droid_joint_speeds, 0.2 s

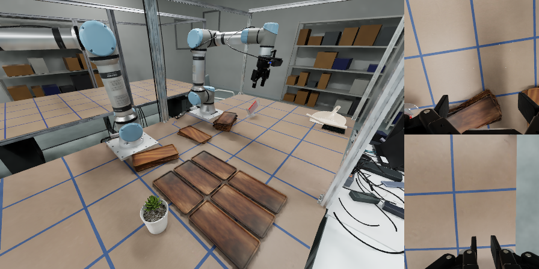R joints -16 -85 86 -91 -89 -14, -12 -913 331, 0 0 -100, -100 2 0, 22. L joints -86 -91 -87 -92 88 12, 505 267 354, -6 -4 -100, -12 -99 5, 87. Camera 958 -691 592, -61 62 -50, 72 70 0

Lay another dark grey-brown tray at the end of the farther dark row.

[-0.46, -0.12, 0.07, 0.05, 0.03, -0.14, 0.75, 0.00, 0.00, 0.00, 0.00, 0.00, 0.00, 0.00]
